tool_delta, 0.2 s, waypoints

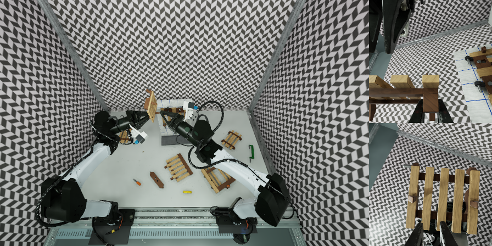R -94 458 425, -80 -24 56, 0 92 39, 18. L -167 509 468, 92 -10 37, -2 95 31, 13. Camera 887, -1 77 63, 100 1 0

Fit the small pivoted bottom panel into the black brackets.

R499496505501500499499 L500479501505501510487
